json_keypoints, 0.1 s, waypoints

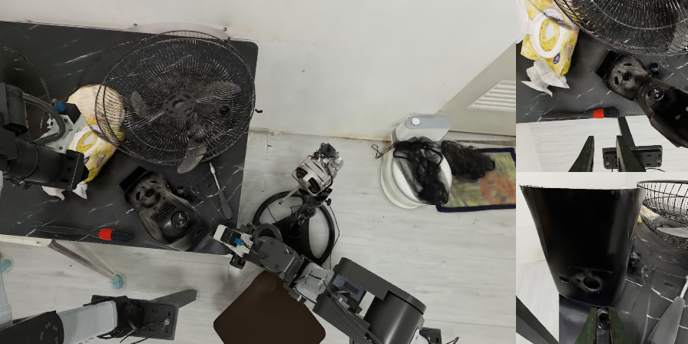R 208 132 55, 31 92 -23, 95 -32 1, 12. L 281 387 241, 17 -1 -99, -8 -100 0, 22. Camera 134 23 820, 30 3 -95, 9 -100 0
{"right": {"points": [171.1, 21.2, 81.7, 193.1, 137.1, 54.3, 223.5, 126.9, 54.8]}, "left": {"points": [261.3, 388.7, 359.4, 279.6, 365.9, 241.1, 283.2, 407.9, 241.1]}}

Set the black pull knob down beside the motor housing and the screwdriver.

{"right": {"points": [175.9, 16.8, 79.1, 203.0, 131.3, 51.8, 228.4, 122.1, 51.8]}, "left": {"points": [261.7, 388.9, 359.3, 279.8, 365.9, 241.0, 283.5, 408.2, 241.0]}}
